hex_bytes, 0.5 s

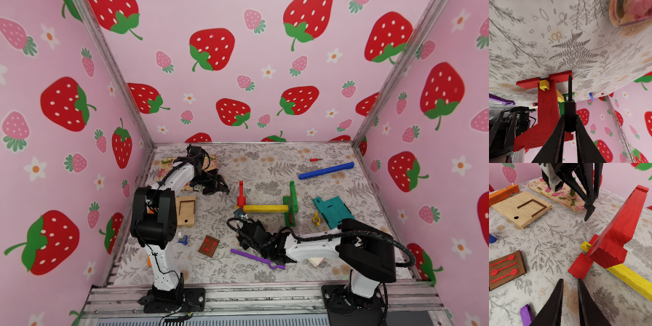R -11 813 344, -46 58 68, 78 -10 61, 22. L -83 780 493, 64 76 10, 7 -19 98, 15. Camera 893, 0 78 63, 100 0 0

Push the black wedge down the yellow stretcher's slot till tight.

800800800800800800C6573D6F38358656F36F5FFF
